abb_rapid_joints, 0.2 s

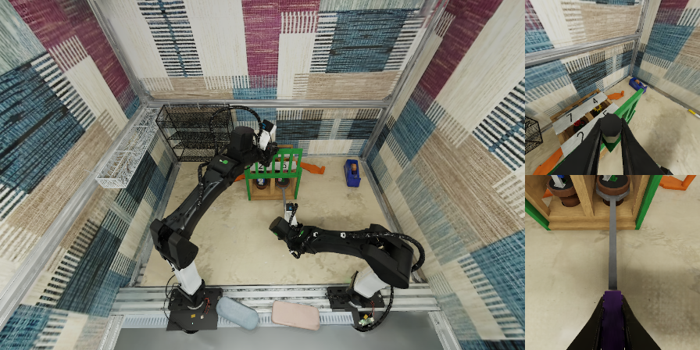R joints 57 91 46 -15 36 47, 271 -65 65, 71 3 -71, 1 -100 -3, 21. L joints -32 101 109 -29 12 4, 433 -4 381, 67 -66 -35, -70 -72 1, 22. Camera -124 30 897, 64 1 -77, -1 -100 -2
T_ROB_R: MoveAbsJ [57.3,91.0,46.3,-14.8,35.9,47.0], vmax, fine, tool0;
T_ROB_R: g_MoveTo 21.0;
T_ROB_L: MoveAbsJ [-32.4,100.7,109.5,-29.1,11.8,4.1], vmax, fine, tool0;
T_ROB_L: g_MoveTo 22.0;

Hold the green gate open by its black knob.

T_ROB_R: MoveAbsJ [57.4,92.4,46.3,-15.3,35.9,47.1], vmax, fine, tool0;
T_ROB_R: g_MoveTo 0.0;
T_ROB_L: g_MoveTo 0.0;
